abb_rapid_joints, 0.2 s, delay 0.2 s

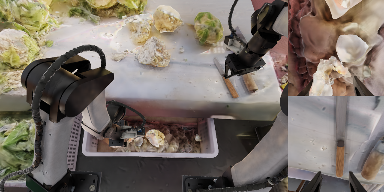R joints -13 119 94 -66 0 -28, 380 -318 66, -2 0 -100, 27 -96 -1, 46. L joints -28 131 27 25 18 58, 183 74 -154, 1 -36 -93, -100 -4 0, 59. Camera 49 -5 570, 42 1 -91, 4 -100 0
T_ROB_R: MoveAbsJ [-12.6,119.3,93.8,-65.8,0.3,-28.5], vmax, fine, tool0;
T_ROB_R: g_MoveTo 45.8;
T_ROB_L: MoveAbsJ [-27.8,130.8,26.7,24.8,18.0,58.0], vmax, fine, tool0;
T_ROB_L: g_MoveTo 59.0;

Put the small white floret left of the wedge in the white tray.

T_ROB_R: MoveAbsJ [-12.5,119.2,94.1,-65.5,0.3,-28.4], vmax, fine, tool0;
T_ROB_R: g_MoveTo 44.7;
T_ROB_L: MoveAbsJ [-27.8,130.8,26.2,24.6,18.4,58.4], vmax, fine, tool0;
T_ROB_L: g_MoveTo 59.2;
